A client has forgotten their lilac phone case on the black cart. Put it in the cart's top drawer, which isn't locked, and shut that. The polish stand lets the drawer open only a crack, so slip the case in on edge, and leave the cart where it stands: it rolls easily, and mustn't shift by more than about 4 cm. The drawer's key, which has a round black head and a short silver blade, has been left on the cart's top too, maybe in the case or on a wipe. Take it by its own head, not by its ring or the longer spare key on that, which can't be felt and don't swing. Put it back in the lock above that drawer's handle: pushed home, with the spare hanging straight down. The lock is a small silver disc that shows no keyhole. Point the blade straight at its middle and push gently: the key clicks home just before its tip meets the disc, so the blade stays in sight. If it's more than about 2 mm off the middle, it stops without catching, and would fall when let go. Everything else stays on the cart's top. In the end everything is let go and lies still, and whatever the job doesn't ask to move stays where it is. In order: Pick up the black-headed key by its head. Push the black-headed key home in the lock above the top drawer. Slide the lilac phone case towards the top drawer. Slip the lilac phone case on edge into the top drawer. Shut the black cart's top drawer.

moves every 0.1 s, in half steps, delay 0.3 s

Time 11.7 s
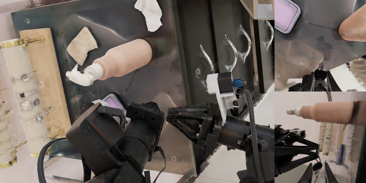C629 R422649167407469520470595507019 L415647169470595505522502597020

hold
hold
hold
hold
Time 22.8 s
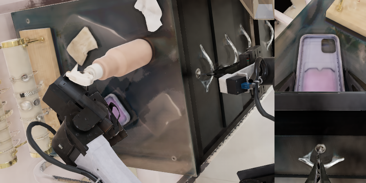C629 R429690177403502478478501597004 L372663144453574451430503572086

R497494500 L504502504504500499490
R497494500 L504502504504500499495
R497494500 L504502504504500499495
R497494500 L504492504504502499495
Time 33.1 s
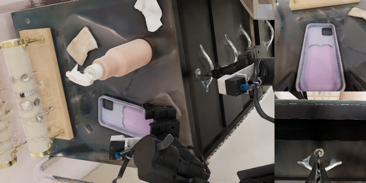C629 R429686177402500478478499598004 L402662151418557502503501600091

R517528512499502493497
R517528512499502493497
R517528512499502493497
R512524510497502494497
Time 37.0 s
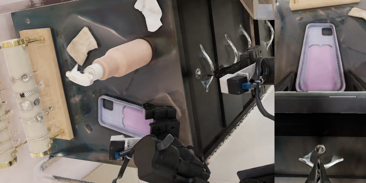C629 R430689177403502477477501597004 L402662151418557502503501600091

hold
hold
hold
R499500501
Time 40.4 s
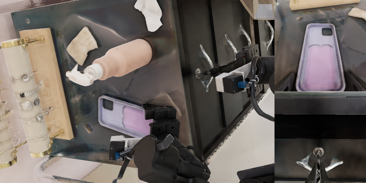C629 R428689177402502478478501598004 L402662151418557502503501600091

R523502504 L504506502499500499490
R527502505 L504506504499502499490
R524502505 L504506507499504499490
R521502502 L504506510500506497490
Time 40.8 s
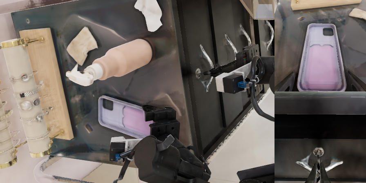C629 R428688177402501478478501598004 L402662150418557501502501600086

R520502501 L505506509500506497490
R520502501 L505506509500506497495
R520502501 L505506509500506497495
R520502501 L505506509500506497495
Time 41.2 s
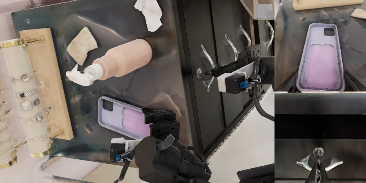C629 R429688177402501479479501598004 L402662149417556500501501600079

R514502500 L505506509500506497505
R510502499 L505506509500506497500
R506502497 L505506509500506497500
R504502496 L505508509500506497500
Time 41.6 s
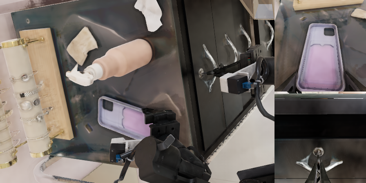C629 R430688178402501479479501598004 L402662149417556500501501600078

R502502496 L505506509500506497500
R502502496 L505508509500506497500
R502502496 L505508509500506497500
L505508509499506496500
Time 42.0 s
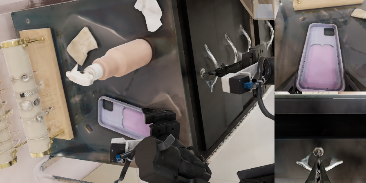C629 R431688178402502479479501598004 L402662149417556500501501600079

R500502497500498500531 L505498509499506496490
R500502497500500500531 L504488510500506497490
R497496500501502501519 L502468511
R493490507 L501452510
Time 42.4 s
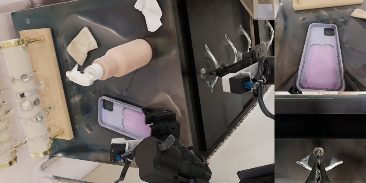C629 R431689178402502478478501598009 L402662149417556500501501600078

R493490510 L511436515503506500490
R491490508 L516422518504504504490
R505490509 L535424522510502505490
R517490512 L546428526515500508490
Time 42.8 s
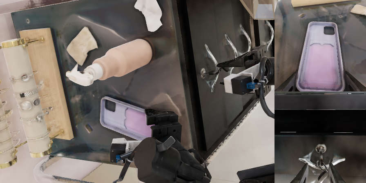C629 R432690177403503477477501597034 L404662149421561501503502600078

R528492512 L553430524520496509490
R535492508 L555430520522492512490
R527486508532502505500 L553426519524490513490
R517484503565502508500 L552426517526490514490
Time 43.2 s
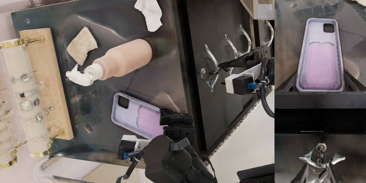C629 R433691177403504477477501597034 L415661153428569505510503599078

R510486499590502511500 L549424520529488514490
R507490496603504513500 L547426521529488514490
R507498496609506511500 L546426526532488514490
R505500490611504511500 L544428530532486514490
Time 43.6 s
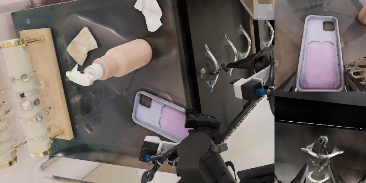C629 R437692177403507478477486596034 L429660156433574508512500599078

R503496489614504511500 L546430531532486514490
R504496493614506511500 L546432534535486514490
R503498494614506511500 L547432538536488512490
R501498499613506509500 L548434540538490511490
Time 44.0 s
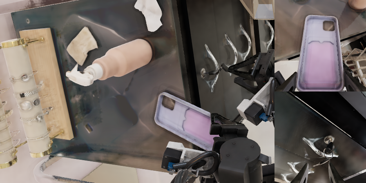C629 R438694176402514483478439576034 L443658159437577511513496599078

R497500500603508508500 L548436543538490508490
R494502500593508506500 L551440543539492507490
R487504501565506505500 L527442538535492508490
R479504504538506503500 L502448531531492509490
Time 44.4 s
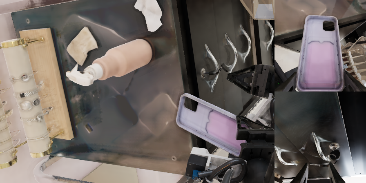C629 R438696174402516491482407533034 L456657162439578514512491599078

R469506505520506501500 L486448526527494511490
R465508500510504502500 L484450524522498512490
R475514499 L484450524521502513490
R486516497 L484450524518502513490
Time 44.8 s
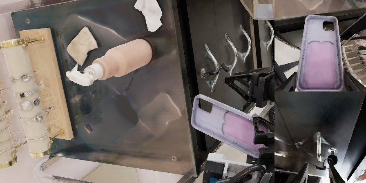C629 R436695174401515497485401502034 L463656164440578517508484598078

R492514497 L482456519515502513490
R492512497 L484468515512502513490
R492512497 L486480508505502511490
R493512496 L490486504503502509490
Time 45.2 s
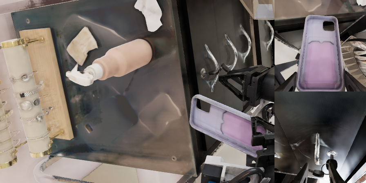C629 R433695174401514498486401499034 L463653165440577521507479598078

R497510497 L494490503
R499506499 L497496500
hold
hold
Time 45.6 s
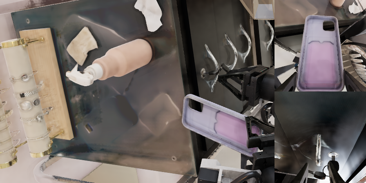C629 R433696174401515499485401499034 L461650167436573523508477597078

hold
hold
hold
R493500498
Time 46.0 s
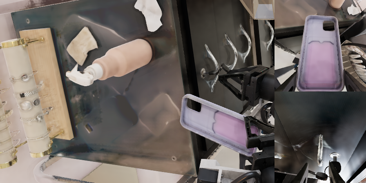C629 R432697174401515499485401499034 L461649167436573524509477597078

R487500498
R483500499
R483502499
R483502499
R484502498
R490502498
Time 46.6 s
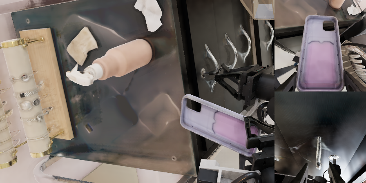C629 R430696174401514499486401499034 L461649167436573524509477597078

R497502500
R500502503499500499492
R500504503499500499492
R500502503499500499484
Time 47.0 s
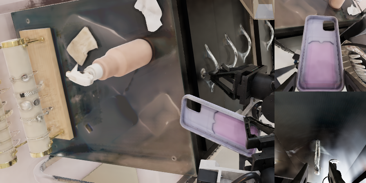C629 R428696174401514499486401499034 L461649166436573524509476597078

R500502503499500499484
R501502501499500499487
R500498500500500500491
R499498501500500500492
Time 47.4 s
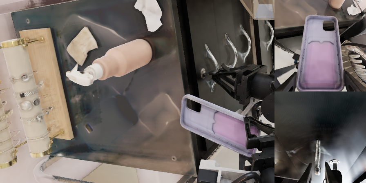C629 R428697174401515499485401499017 L461649166436573524509476597078

R499498501500500500495
R499496501500500500495
R506498503
R513498505
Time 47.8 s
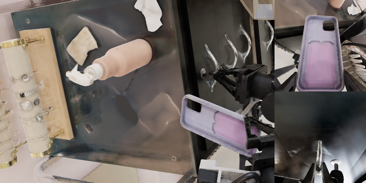C629 R428697174401515499485401499011 L461649166436573524509476597078

R528498507
R546498509
R559500508
R562500510
R555498509
R541498506
R538498505
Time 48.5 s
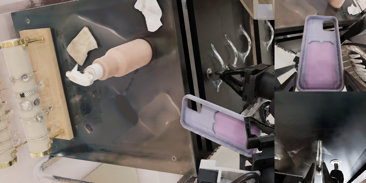C629 R432697175401514499486401500011 L461649166436573524509476597078

R538498505
R539498507
R538498505
R537498504
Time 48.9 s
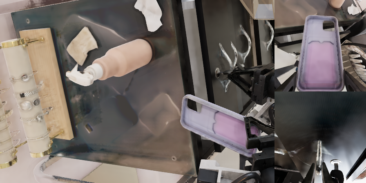C629 R437697176401514499486401500011 L461649166436573524509476597078

R538498505
R534498504
R528498504
R523498504
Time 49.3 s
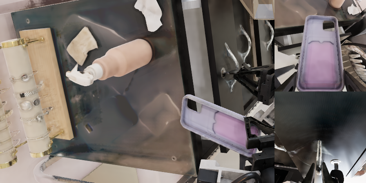C629 R440697176401514499486401500011 L461649166436573524509476597078

R521498502
R521498502
R521498502
R514498500
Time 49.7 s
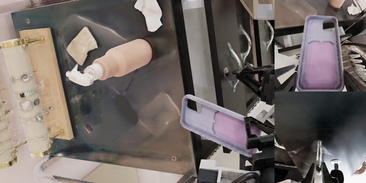C629 R441697177401514499486401500011 L461649166436573524509476597078

R507498499
R504498499
hold
hold
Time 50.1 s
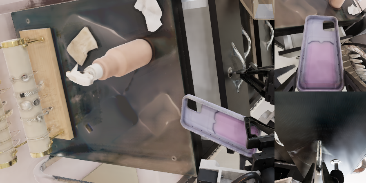C629 R443697177401515499485401501011 L461649166436573524509477597078

hold
hold
hold
hold
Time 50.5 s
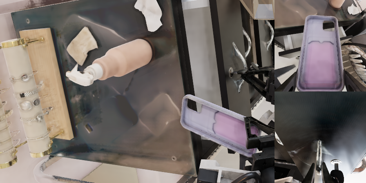C629 R444697177401516499484401501011 L461649166436573524509477597078

L498508507498494486490
L497516514495488469490
L499520523494486456490
L505520531495488450490
L510522534492490447490
L512522536493492446490
L510522534495490445490
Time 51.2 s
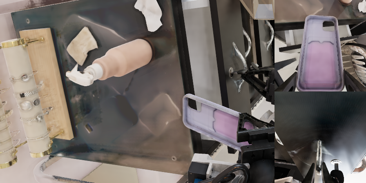C629 R444697177401516499484401501011 L459652167445581517498478598078

L510522531495490445490
L495532527497496456490
L479542522498500469490
L463552513498504480490
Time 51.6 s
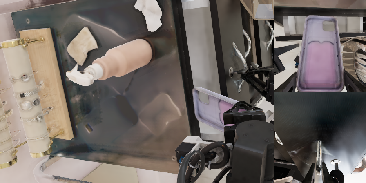C629 R444697177401516499484401501011 L458656170466594509483485597078

L452564501492506488490
L449562496492508491490
L446556493492508494490
L444552490492508497490
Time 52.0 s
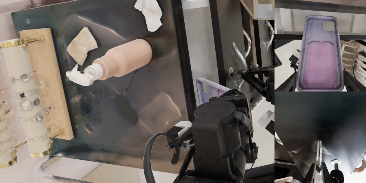C629 R444697177401516499484401501011 L452662172479597508476487596078

L445552491492508497490
L465538495493508496490
L469536496493508496490
L469536499494506497490
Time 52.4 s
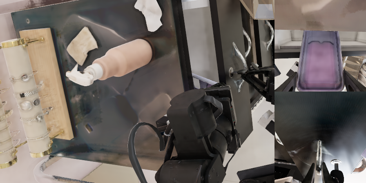C629 R444697177401516499484401501011 L443670170479598505476490597078

L468536498496504498490
L472534496494504503490
L476530498494504505490
L477526496494502508490
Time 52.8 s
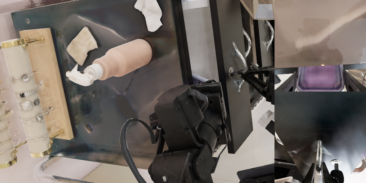C629 R444697177401516499484401501011 L437675169479598504478491597078

L476522495494500508490
L478522494493500512490
L479520495491498517490
L482520495490498518490
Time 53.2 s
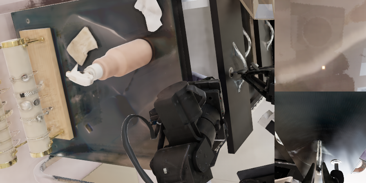C629 R444697177401516499484401501011 L435679169477597504479491597078

L483516497491498520490
L489512500494498514490
L492508500495498510490
L493504501497498506490
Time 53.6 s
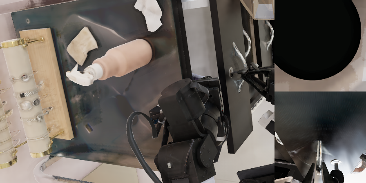C629 R444697177401516499484401500011 L432682168471596501479493598078

L494502503
L496502504
L496502504
L496502504
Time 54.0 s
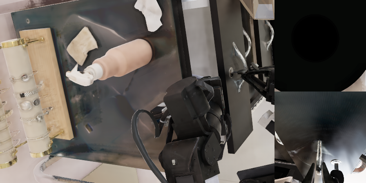C629 R444697177401516499484401500011 L431683167468595499479494598078

L496504504
L498502504
hold
hold
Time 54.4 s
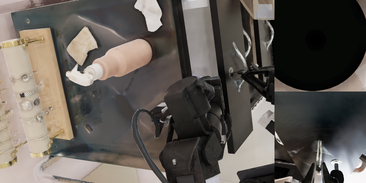C629 R444697177401516499484401500011 L431683167467594499479494598078

hold
hold
L499498501500500500515
L499498501500500500515
L499498501501500501511
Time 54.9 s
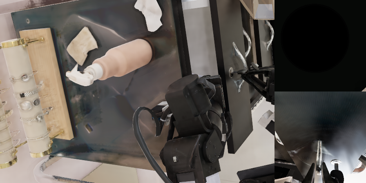C629 R444697177401516499484401500011 L431683168467594498479495598078

hold
hold
hold
L503478503
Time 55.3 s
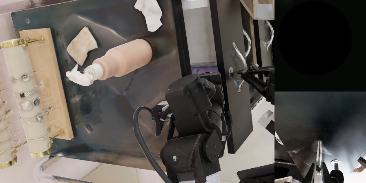C629 R444697177401516499484401500011 L431683168466594498479495598091

L507460504
L511440509
L514434506506502503500
L525420506512504510500
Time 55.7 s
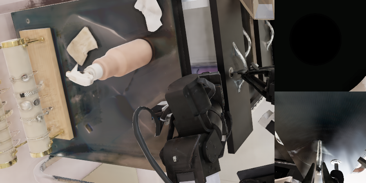C629 R444697177401516499484401500011 L431682168466594498479494598091

L537406504515508516500
L545388504522508521500
L542382504525508523500
L524420499519502518500
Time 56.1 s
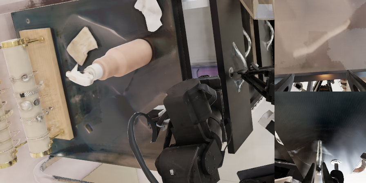C629 R444697177401516499484401500011 L435672169465594500482493598091

L506456495512498510500
L496484490504496504500
L499490490
L499490490
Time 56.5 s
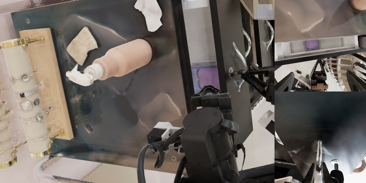C629 R444697177401516499484401500011 L441657171456589512489481598091

L500490492
L502490493
L500490494
L500494497
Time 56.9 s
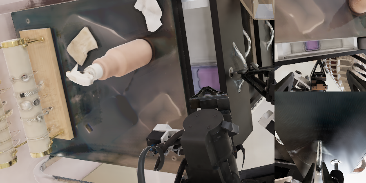C629 R444697177401516499484401500011 L441657171455589512488481597091

hold
hold
hold
R476500495
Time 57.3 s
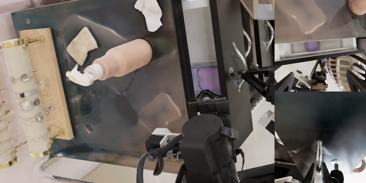C629 R444697177401516499484401500011 L441656170455588513488480597091

R452500490
R431498488
R424498486
R440498488
R448498491498504504490
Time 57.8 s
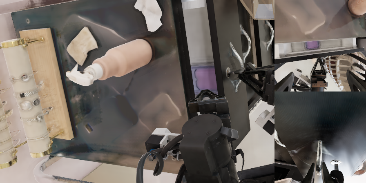C629 R441697177401517498483401499011 L441656170455588513488480597091

R452500493498504504490
R451498491497502506490
R456498492497504506490
R461500493498504504490
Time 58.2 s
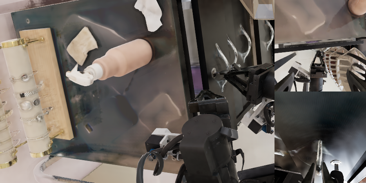C629 R433697175402518498482402499011 L441656170455588513488480597091

R463500493
R465500495
R465500495
R468500495
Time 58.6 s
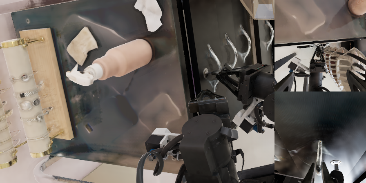C629 R429697174402517498483402499011 L441656170455588513488480597091

R472500496
R477500496
R482500498
R482500498
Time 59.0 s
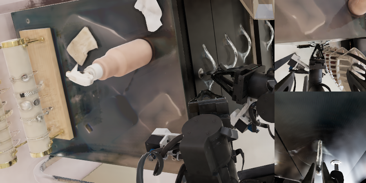C629 R426697173402518498483402499011 L441656170455588513488480597091

R482500498
R482500498
R486500500
R492500500
R492500500
